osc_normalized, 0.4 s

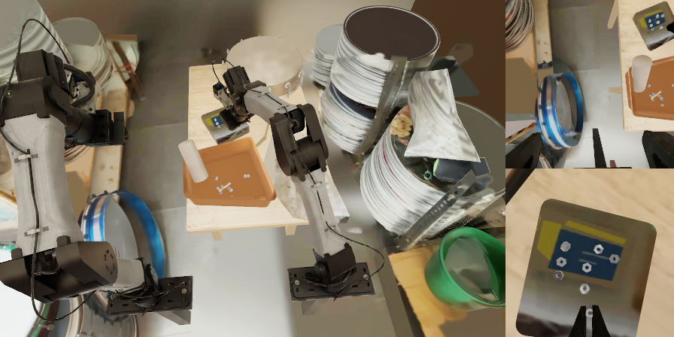R 525 3 50, 40 28 -87, 60 -80 2, 7. L 277 274 306, 47 -1 -88, 0 -100 2, 92. Camera -174 -29 833, 54 -3 -84, -7 -100 -1

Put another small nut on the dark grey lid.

[0.044, 0.001, -0.077, 0.015, 0.002, -0.047, 1.00, 0.000, 0.000, 0.000, 0.000, 0.000, 0.000, -1.00]
